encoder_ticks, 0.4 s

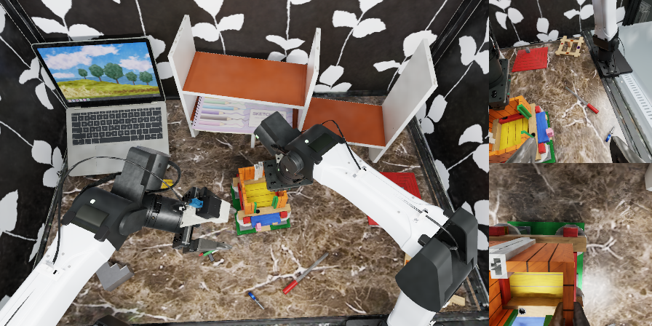R joints 38 109 100 -67 7 30, 342 -66 156, 26 4 -97, 13 -99 -1, 7. L joints -25 72 66 -53 58 59, 191 63 271, -11 -89 -44, -99 15 -6, 65. Camera 22 40 818, 49 -2 -87, -3 -100 1
2477,3293,3182,1289,2125,2384,7,1766,2871,2794,1447,2706,2723,65

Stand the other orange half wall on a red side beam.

2480,3293,3168,1299,2132,2392,0,1766,2871,2794,1447,2706,2723,65
